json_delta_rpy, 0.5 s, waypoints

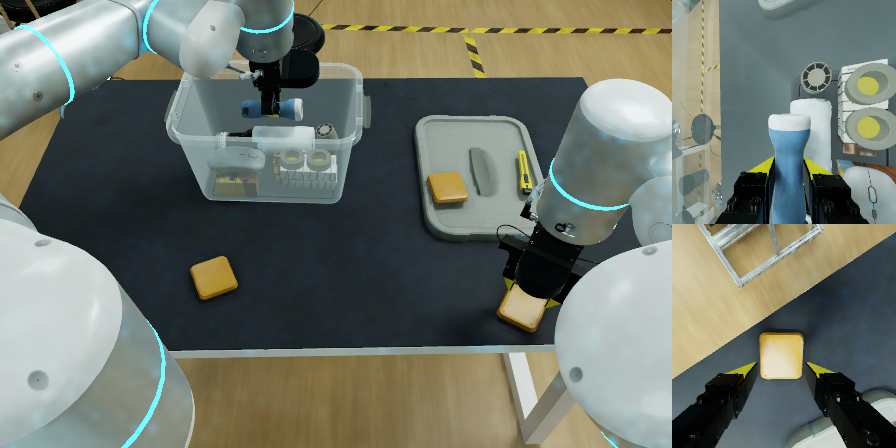R 539 -285 48, 0 0 -100, 55 83 0, 54. L 931 138 113, 31 -2 -95, -95 5 -31, 29. Camera 53 44 795, 65 -2 -76, -2 -100 1

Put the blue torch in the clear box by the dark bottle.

{"right": {"position": {"x": 0.1, "y": 0.0, "z": 0.0}, "rotation": {"roll": 0.0, "pitch": 0.1, "yaw": 0.0}}, "left": {"position": {"x": -0.3, "y": 0.1, "z": -14.6}, "rotation": {"roll": 0.0, "pitch": 0.1, "yaw": 0.0}, "grip": 0.00}}
